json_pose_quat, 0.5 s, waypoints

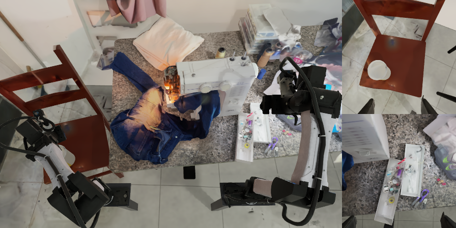R 273 -359 297, 45 -1 -89, 0 -100 1, 92. L 239 523 144, 57 34 -75, 44 -89 -7, 49. Camera -106 20 966, 46 0 -89, -1 -100 -1
{"right": {"position": [0.273, -0.359, 0.297], "rotation": [0.004, 0.973, -0.001, 0.232], "gripper": 0.092}, "left": {"position": [0.239, 0.523, 0.144], "rotation": [0.111, -0.912, -0.202, -0.338], "gripper": 0.049}}

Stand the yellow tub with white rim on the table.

{"left": {"position": [0.220, 0.605, 0.006], "rotation": [0.163, -0.855, -0.325, -0.370], "gripper": 0.048}}
